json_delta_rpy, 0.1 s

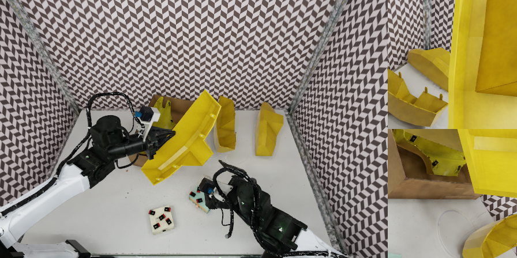R 218 -119 239, 80 52 -30, 57 -51 64, 94. L 310 13 340, 45 -88 -14, -88 -47 10, 3. Camera -117 -60 870, 64 1 -77, 0 -100 0

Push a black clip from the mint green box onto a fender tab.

{"right": {"position": {"x": 0.5, "y": 2.9, "z": -7.5}, "rotation": {"roll": -3.3, "pitch": 2.1, "yaw": 1.2}}, "left": {"position": {"x": -1.7, "y": 10.8, "z": 8.9}, "rotation": {"roll": -2.0, "pitch": -2.8, "yaw": 2.3}, "grip": 0.00}}
